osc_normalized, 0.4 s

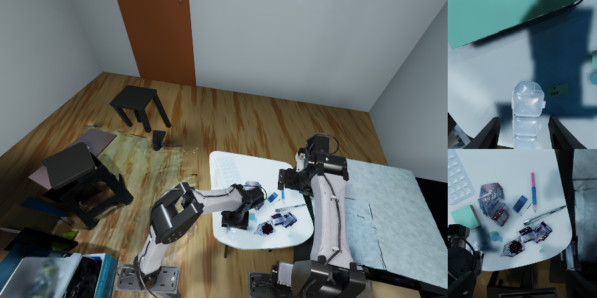R 261 -259 258, 32 2 -95, -13 -99 -7, 92. L 204 -68 20, -1 2 -100, -9 -100 -2, 54. Camera -122 -19 881, 65 1 -76, 5 -100 3

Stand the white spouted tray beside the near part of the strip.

[-0.061, 0.060, -0.229, 0.051, 0.102, -0.282, -1.00, 0.002, 0.065, 0.266, 0.003, 0.002, -0.001, -0.19]
